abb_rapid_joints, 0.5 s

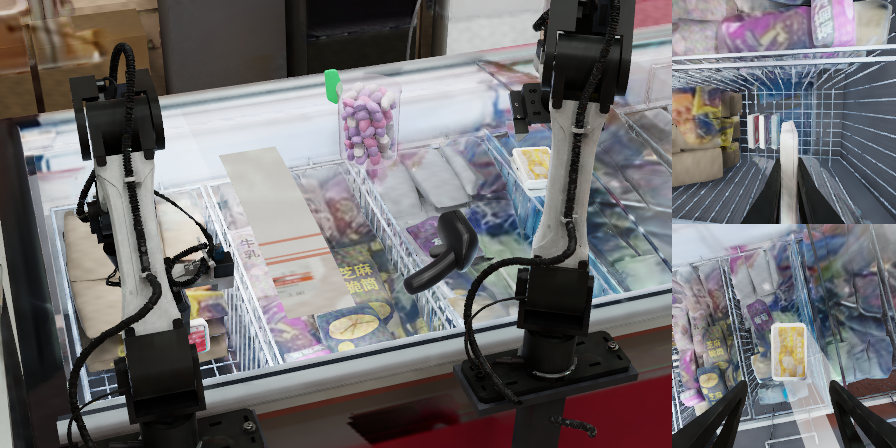R joints -29 105 73 -31 -9 -14, 397 -419 510, 47 -9 -88, -21 -98 -1, 84. L joints -2 132 64 -17 21 88, 361 159 308, 7 -36 -93, -100 -1 -7, 15. Camera -874 312 1351, 78 -25 -58, -30 -95 0
T_ROB_R: MoveAbsJ [-28.6,104.8,73.2,-30.7,-8.5,-14.4], vmax, fine, tool0;
T_ROB_R: g_MoveTo 84.4;
T_ROB_L: MoveAbsJ [-1.9,131.7,63.7,-16.8,20.6,87.8], vmax, fine, tool0;
T_ROB_L: g_MoveTo 14.9;

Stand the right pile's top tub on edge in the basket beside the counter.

T_ROB_R: MoveAbsJ [-28.6,104.8,72.8,-30.7,-8.5,-14.4], vmax, fine, tool0;
T_ROB_R: g_MoveTo 85.9;
T_ROB_L: MoveAbsJ [-1.4,148.8,68.4,-6.5,20.0,88.4], vmax, fine, tool0;
T_ROB_L: g_MoveTo 12.5;
